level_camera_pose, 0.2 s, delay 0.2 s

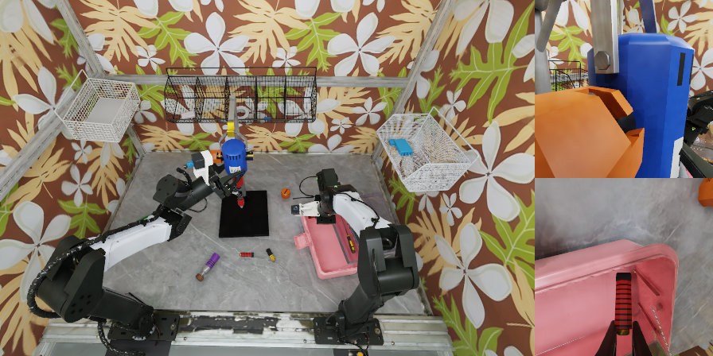R 196 793 481, -1 95 32, 0 -32 95, 13. L -87 519 477, 83 -29 48, 50 1 -86, 62. Camera 871, 0 77 64, 100 0 0
R549698370499595532500468595013 L478630369583471548550501414062

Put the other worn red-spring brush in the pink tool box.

R549706365501596528500472596010 L478630369583471548550501414050
